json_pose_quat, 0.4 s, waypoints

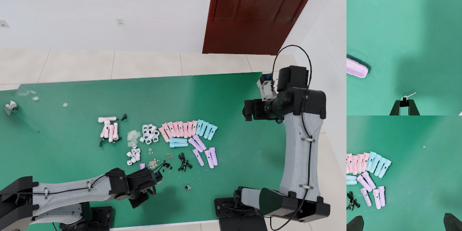R 270 -354 315, 45 1 -89, -1 -100 -2, 92. L 68 88 49, 5 -16 -99, -87 -49 4, 11. Camera -85 -31 900, 52 -3 -85, -7 -100 0
{"right": {"position": [0.270, -0.354, 0.315], "rotation": [0.009, -0.972, 0.008, -0.233], "gripper": 0.092}, "left": {"position": [0.068, 0.088, 0.049], "rotation": [0.057, 0.860, -0.503, 0.061], "gripper": 0.011}}

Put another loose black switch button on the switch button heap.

{"right": {"rotation": [0.009, -0.972, 0.007, -0.233]}, "left": {"position": [0.143, 0.003, 0.052], "rotation": [0.041, 0.952, -0.301, 0.034], "gripper": 0.006}}
